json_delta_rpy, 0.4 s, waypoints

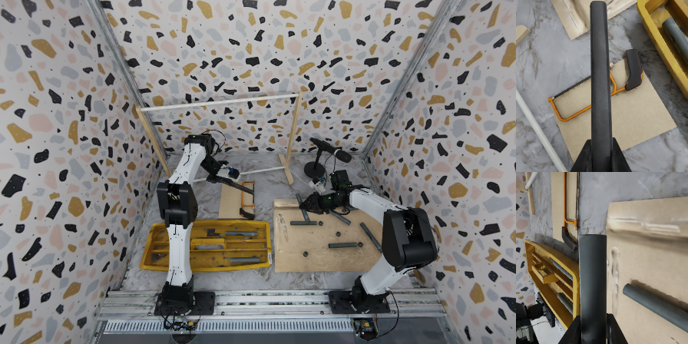R 329 -141 115, 14 75 -65, 9 -66 -74, 19. L 427 171 156, -8 -54 -84, -88 44 -20, 14. Camera -125 66 894, 64 -2 -77, -1 -100 1

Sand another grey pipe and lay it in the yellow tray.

{"right": {"position": {"x": 33.0, "y": 18.3, "z": 38.0}, "rotation": {"roll": 12.7, "pitch": -4.9, "yaw": -19.7}, "grip": 0.00}, "left": {"position": {"x": 0.1, "y": 0.0, "z": 0.0}, "rotation": {"roll": 0.0, "pitch": -0.1, "yaw": 0.0}, "grip": 0.00}}
